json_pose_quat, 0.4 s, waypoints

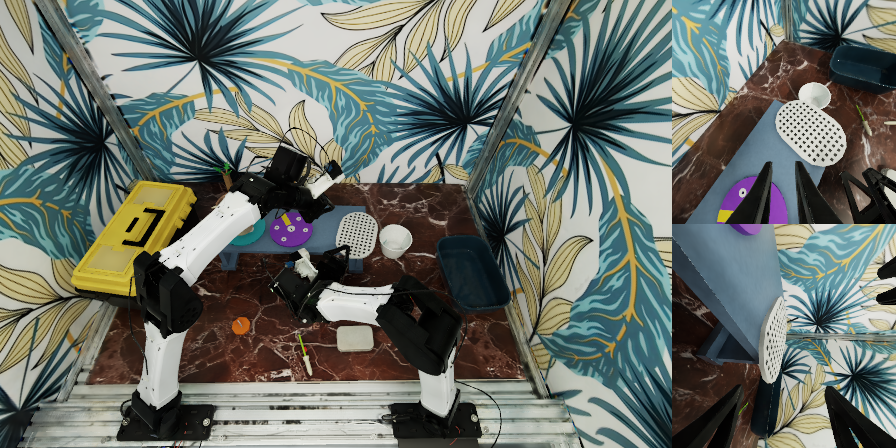R 348 -95 153, 85 -49 -17, 11 -14 98, 80. L 452 -55 252, 42 -62 -66, -86 -50 -8, 21. Camera -115 -56 882, 62 -2 -78, -1 -100 2
{"right": {"position": [0.348, -0.095, 0.153], "rotation": [0.548, 0.673, 0.362, 0.340], "gripper": 0.080}, "left": {"position": [0.452, -0.055, 0.252], "rotation": [0.173, 0.781, -0.469, 0.375], "gripper": 0.021}}

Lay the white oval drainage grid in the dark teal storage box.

{"right": {"position": [0.346, -0.100, 0.145], "rotation": [0.572, 0.659, 0.367, 0.323], "gripper": 0.081}, "left": {"position": [0.452, -0.055, 0.244], "rotation": [0.173, 0.785, -0.470, 0.364], "gripper": 0.020}}
